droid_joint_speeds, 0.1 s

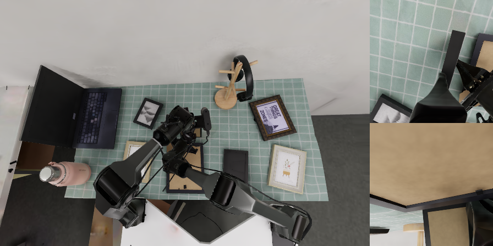R joints 67 144 -105 -47 61 -62, 319 81 16, 59 -26 -76, 42 91 2, 0. L joints -38 110 -88 4 65 44, 336 62 157, 11 -5 -99, -99 -13 -10, 57. Camera 153 8 893, 27 10 -96, 4 -100 -9

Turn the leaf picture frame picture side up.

[0.04, -0.15, 0.09, 0.03, 0.06, -0.01, 1.00, -0.35, -0.25, 0.53, 0.54, -0.32, -0.66, 0.48]
